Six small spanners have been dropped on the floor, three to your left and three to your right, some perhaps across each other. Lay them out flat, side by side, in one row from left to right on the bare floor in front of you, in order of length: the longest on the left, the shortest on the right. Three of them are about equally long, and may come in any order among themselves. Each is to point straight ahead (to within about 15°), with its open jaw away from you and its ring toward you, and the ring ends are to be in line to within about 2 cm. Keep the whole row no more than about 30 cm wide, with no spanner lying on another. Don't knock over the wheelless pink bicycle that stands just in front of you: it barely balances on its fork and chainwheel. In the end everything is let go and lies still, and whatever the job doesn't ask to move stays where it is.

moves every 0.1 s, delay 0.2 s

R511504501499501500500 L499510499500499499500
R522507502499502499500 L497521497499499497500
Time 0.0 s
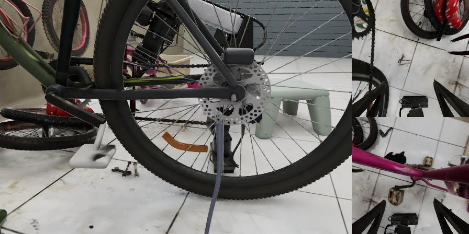C519 R478540649453588503506500600092 L470542472455589504503498600092

R532509504497505500500 L496532496498497494490
R537507504496506501500 L496536494497496493490
R538509506494509500493 L495538494496494492488
R535512507492510499493 L495540493495493491493
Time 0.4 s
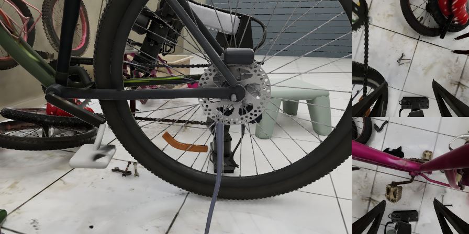C519 R485544652456590504511501599092 L469550471459591503502498600085

R531514511491512498492 L493541492495493490490
R529515512490513498495 L492541491495492490493
R526516515491514498494 L490540490494492490489
R524516516491514498500 L489540490494492490492
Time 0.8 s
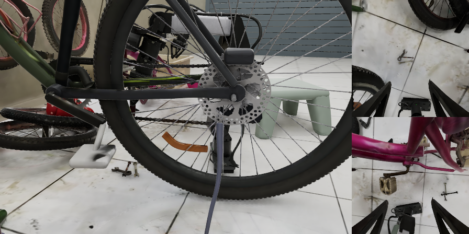C519 R497550658462592504529507596082 L467563470468595498497501600071

R522516519492513498493 L491530491495493492494
R521516520492513498495 L494521492496495494500
R518518523492513498493 L496512494496496497500
R517519524492514498495 L496509496497497498500
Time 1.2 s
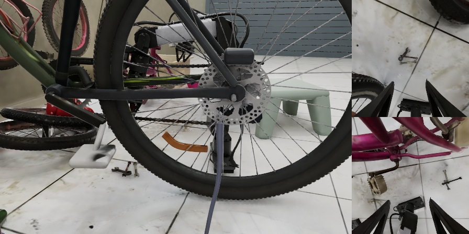C519 R506555665466594504546513588075 L464574467479597493492506600060

R515518526492514498494 L496509497497497498500
R514518528493515498500 L496510497498498498500
R513518529494516497493 L496509497498498498495
R514518530494517496495 L496509497498498498495
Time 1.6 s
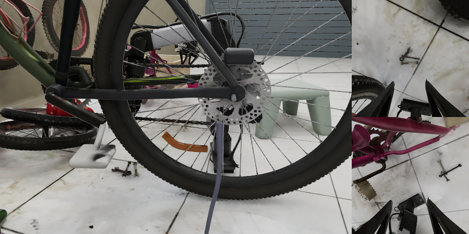C519 R514562675473596501565517574066 L463578466482598490490508599059

R515518531495518495493 L496509497498498498500
R517519533495519495495 L496508497498498499500
R517518533496520495494 L497507497498498499500
R517517534496521494500 L498507497497497498500
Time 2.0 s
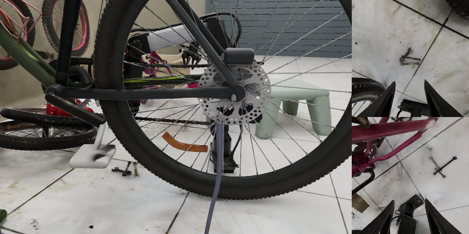C519 R518569686477597499577519561056 L462580465485598489489509599055

R516516535497521494493 L498508497497497498500
R516514537498522494495 L498508498497498498500
R515512538500522494493 L498507498498498498494
R515513538500523494495 L498508498498498498494
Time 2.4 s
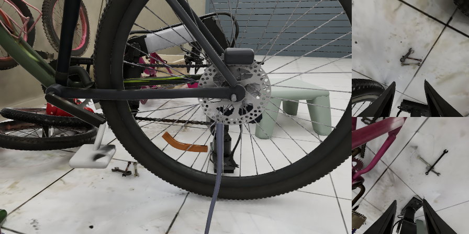C519 R523577696484599496589517542048 L461582465486598488488511599055

R513514533500523493494 L497509497497497497495
R511515529501523493500 L497509497497497497500
R508513522501523493493 L496513495496496495492
R507512517501524493495 L496516494494495494493
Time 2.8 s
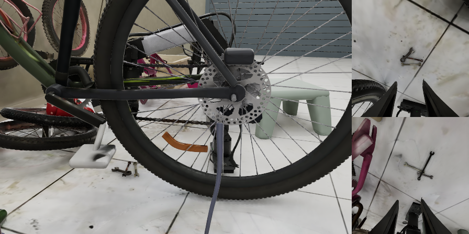C519 R527585705489599495597512522040 L461584464490599486487512598048

R505512511501523493494 L497515494493494493490
R504513508501522493500 L497511494492493493492
R504514503499519494500 L496507494492493495491
R502514500498515495500 L493504493492493497494
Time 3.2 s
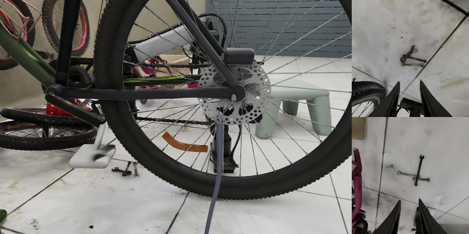C519 R529589710495600498600505501032 L462591463500599483485517597035

R500513500499510496500 L493502494494495499500
R499511500500507497500 L493502494495496500500
R499510500500504498500 L493501495496498501500
R500510499 L494502496497498501500
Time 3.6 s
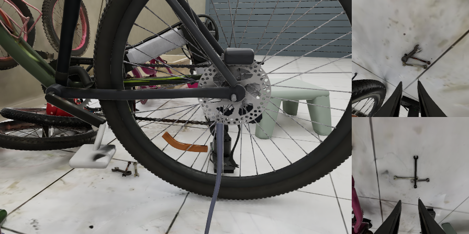C519 R530593711498600498599502488031 L462594462507597478481523596028

R499509500 L495503496498499502500
R499510499 L495504496
R499507500 L497504496
R499505499 L500504497
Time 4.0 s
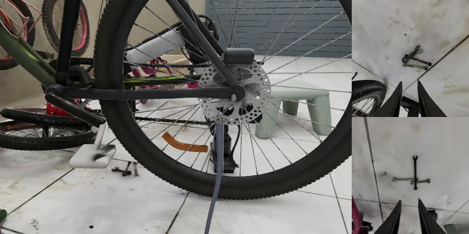C519 R530595711499600499599501485031 L461595461507597477480524595028

R499503500 L501503498
R499503500 L501503498
R499503500 L501503498
R499503500 L500503498
R499503500 L500503497
L500502497
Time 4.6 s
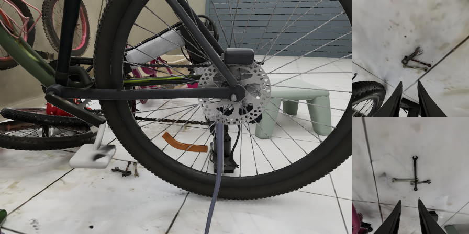C519 R530596710499600498599501485031 L461595461506597477480524595028

L501502498
L501502498
L501502498
L500502498
L500502498
L500502498
L500502498
L500502498
L500502498
L501501498
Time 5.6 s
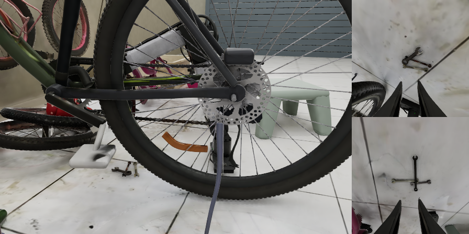C519 R530597710500600498599500484031 L461596461506597476480524595028

L501501499
hold
hold
hold
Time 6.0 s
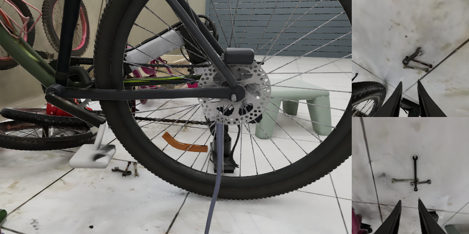C519 R530597710500600498599500484031 L461596461507597476480525595028

R507506506 L497501500500504498500
R513512511500499500500 L493502500500508497500
R515521511499497500500 L486504500502514494500
R516526508499496500500 L478504499503520493500
R512526503499495500500 L474505499505523493508
R508524500499495500500 L476508500506525493508
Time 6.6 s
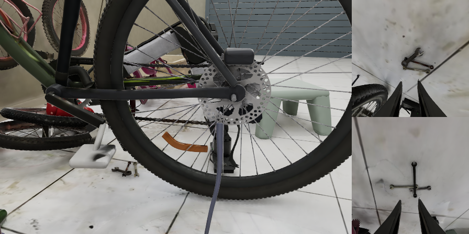C519 R532602714500600499599500485031 L460599461510596476488525596028

R506519500499495500500 L481510501508526492508
R505516500499495500500 L485511502509526492505
R505514500499496500500 L489510502510526492507
R505512500 L491509502510526492505
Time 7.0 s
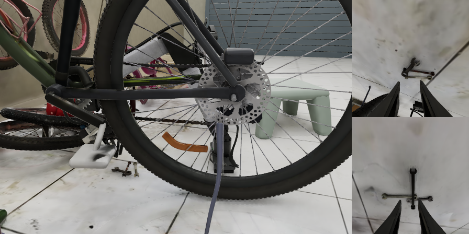C519 R533610714500600498599500489031 L454604460515596477512522597038

R506510499 L492508502510525492506
R506509499 L492507502511525493500
R505507500 L492506502511524494505
R505507500 L493504502511523494500
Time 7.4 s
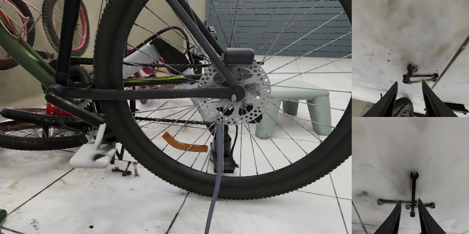C519 R533614714500600498600500491031 L453609460519596479534514593046

R505506500 L493504503509518497500
R505506500 L493504503507513499500
R505506500 L493504502506508500500
R505507500 L494506502505505500500
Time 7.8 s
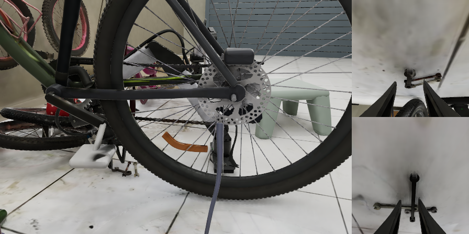C519 R533617714500600498600500491031 L453612460524595481555503584051

R505506500 L495507502505503501500
R505506500 L495506502504501501500
R505506500 L497506503504501501500
R505506500 L499508503504501500500
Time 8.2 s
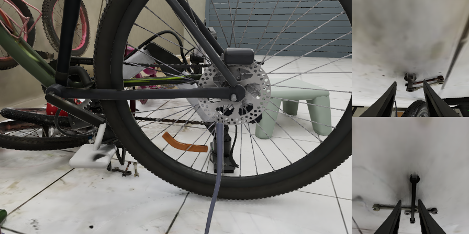C519 R533617714500600498600500491031 L452614460523596481559502581051

R505506500 L500509503504501500500
R505506500 L502510503504500499500
R505506500 L502507503504500499500
R505506500 L502504503504500499500
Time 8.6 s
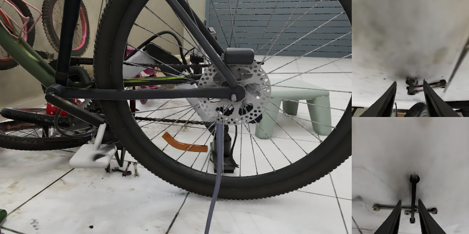C519 R533617714500600498600500491031 L451616460521596481559503581051

R505506500 L501504503504500499500
R505506500 L501504503504500499500
R505506500 L501504503504500499500
R505506500 L501504503504500499500
R505506500 L501504503504500499500
R505506500 L501504503504500499500
R505504500 L501503503504500499460
R505503500 L501503503504500499460
R505503500500500500470 L501502503504500499471
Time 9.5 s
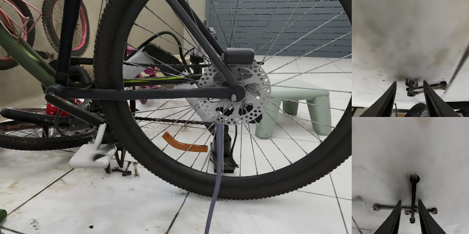C519 R533617714500600498600500491031 L451616460522596481559502581051

R505503500500500500470 L501502503504500499476
R503503498499500501492 L497496502503501501476
R503502497499500501495 L493491501503501503476
R503502498499500501495 L494476503503501503490
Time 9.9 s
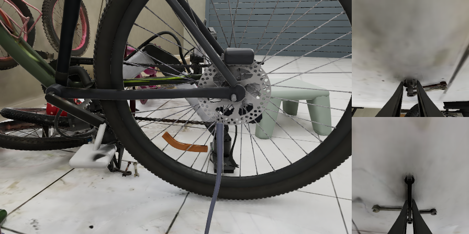C519 R534617715501600499600499491007 L451617460522596481559502581024

R503502497498500501495 L494462505503501503490
R503502498 L491462505503501505490
R503502498 L491462516503500509490
R503502498 L498461528503500508490
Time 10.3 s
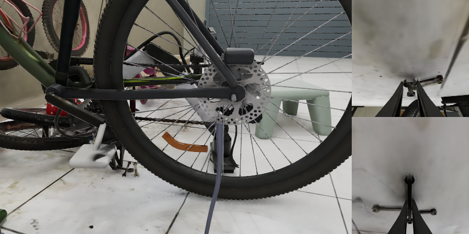C519 R534617715501600499600499491007 L453614460526595482559499581024

R503502498 L499466525503500507490
R503502498 L504473532503498507490
R503502498 L510480536503496505490
R503502498 L516482542503494505490
